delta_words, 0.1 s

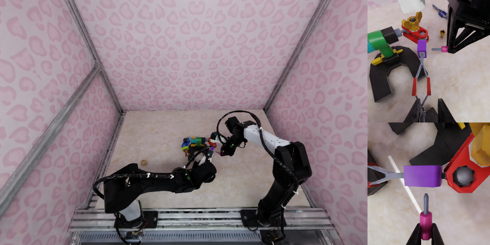R 212 780 441, -33 94 -3, 48 20 85, 12. L 114 755 365, 41 57 72, 87 0 -50, 22. Camera 872, -1 75 66, 100 1 0

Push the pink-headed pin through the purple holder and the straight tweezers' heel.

R up 2 near 1 tipaway 0 close 12 L close 1
